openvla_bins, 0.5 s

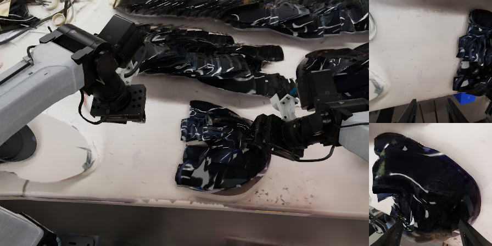R 172 48 700, -51 25 82, 84 37 41, 74. L -111 -9 650, 19 41 89, 98 -1 -20, 40. Camera 723, 2 -41 -91

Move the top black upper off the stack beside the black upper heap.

128 132 134 123 129 126 199 128 128 128 128 128 128 108
